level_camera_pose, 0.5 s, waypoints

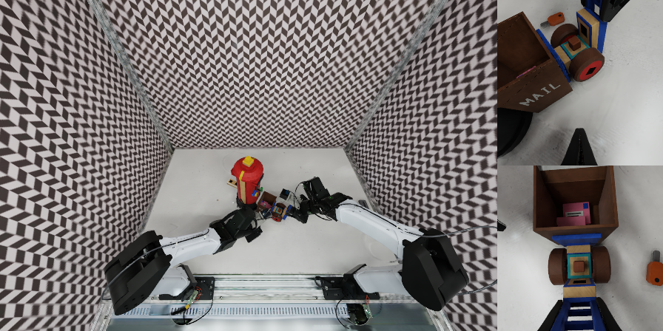R 174 716 318, -49 84 23, 46 2 89, 31. L 41 738 271, 58 70 43, 48 13 -87, 0. Camera 797, -1 78 63, 100 1 0
R544679329451584523546502589031 L510684318558570543548513413000

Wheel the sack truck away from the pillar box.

R548683326447582524546504588000 L510684318557570543549513414000
